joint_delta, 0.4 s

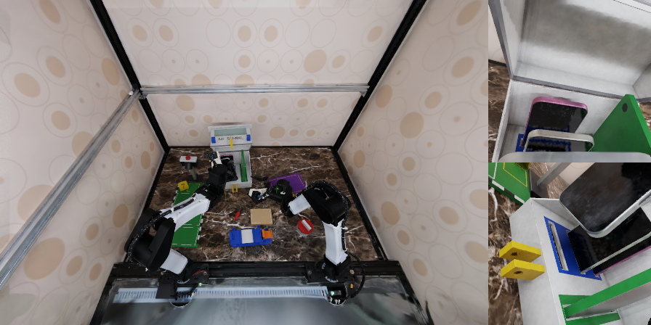R joints 31 120 45 64 -28 -55, 380 17 92, 50 85 -16, 62 -22 75, 94. L joints -28 86 48 19 -24 -26, 424 151 217, 96 -6 -28, 3 -95 31, 71. Camera -130 60 887, 64 -1 -76, -1 -100 0

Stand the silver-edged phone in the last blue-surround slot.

R498508508473496495501 L463622474772366686489
